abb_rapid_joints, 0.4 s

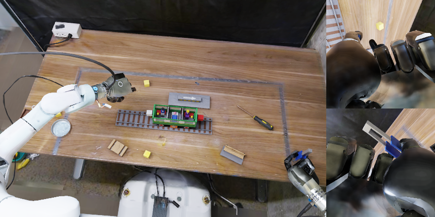R joints -124 -41 44 -107 -138 -20 -47, 350 -505 151, 85 -29 -44, -31 -95 2, 19, tips 37 -142 241, 38 -170 241, 32 -137 144, 51 -142 133, 63 -144 118. L joints 23 75 45 -111 47 -25 -14, 552 209 159, 31 8 -95, 75 -64 19, 20, tips -40 150 233, -40 178 233, -17 148 143, 1 156 132, 19 161 122. Camera 32 1 1135, 43 4 -90, 9 -100 0
T_ROB_R: MoveAbsJ [-123.9,-41.4,44.1,-106.7,-138.0,-19.9,-47.4], vmax, fine, tool0;
T_ROB_R: g_MoveTo 19.3;
T_ROB_R: Set_thumb [36.8,-142.4,241.4];
T_ROB_R: Set_index [38.0,-170.2,241.0];
T_ROB_R: Set_middle [31.6,-137.4,143.6];
T_ROB_R: Set_ring [50.9,-141.6,132.6];
T_ROB_R: Set_little [62.6,-143.8,118.4];
T_ROB_L: MoveAbsJ [23.0,74.8,44.5,-111.0,47.0,-25.3,-14.0], vmax, fine, tool0;
T_ROB_L: g_MoveTo 19.6;
T_ROB_L: Set_thumb [-39.8,150.3,233.0];
T_ROB_L: Set_index [-39.9,178.2,232.7];
T_ROB_L: Set_middle [-17.1,148.2,143.1];
T_ROB_L: Set_ring [0.7,155.9,132.1];
T_ROB_L: Set_little [18.7,160.7,122.1];

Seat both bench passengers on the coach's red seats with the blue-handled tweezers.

T_ROB_R: MoveAbsJ [-117.2,-50.4,41.6,-92.0,-132.2,-23.7,-51.9], vmax, fine, tool0;
T_ROB_R: g_MoveTo 21.4;
T_ROB_R: Set_thumb [36.8,-142.6,241.3];
T_ROB_R: Set_index [38.2,-169.6,240.8];
T_ROB_L: g_MoveTo 22.0;
T_ROB_L: Set_thumb [-39.4,151.2,232.7];
T_ROB_L: Set_index [-39.7,177.8,232.5];
